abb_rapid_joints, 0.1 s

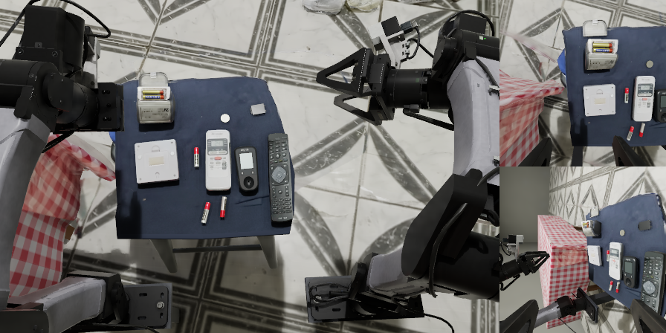R joints -19 88 74 -74 -64 -9, 307 -170 228, 30 86 -42, 3 -45 -89, 89. L joints -7 75 79 -71 -2 -7, 287 205 215, 37 1 -93, 0 -100 -1, 58. Camera -43 -28 814, 36 0 -93, -4 -100 -1
T_ROB_R: MoveAbsJ [-18.8,88.3,74.5,-73.9,-64.2,-8.8], vmax, fine, tool0;
T_ROB_R: g_MoveTo 89.4;
T_ROB_L: MoveAbsJ [-7.3,75.4,78.9,-71.2,-2.4,-6.6], vmax, fine, tool0;
T_ROB_L: g_MoveTo 57.9;

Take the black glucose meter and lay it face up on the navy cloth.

Stop;
